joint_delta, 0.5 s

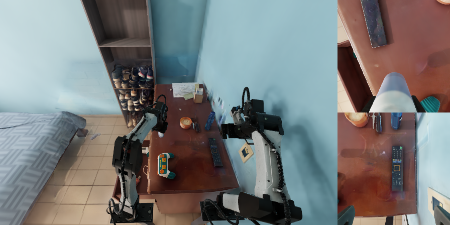R joints -14 77 98 -85 -7 -10, 270 -274 305, 45 1 -89, -3 -100 -2, 94. L joints -19 111 99 -59 0 1, 420 87 143, 30 -10 -95, -34 -94 -1, 39. Camera -96 43 839, 70 -1 -72, -2 -100 0

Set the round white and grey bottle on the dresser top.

L419583624454479438489
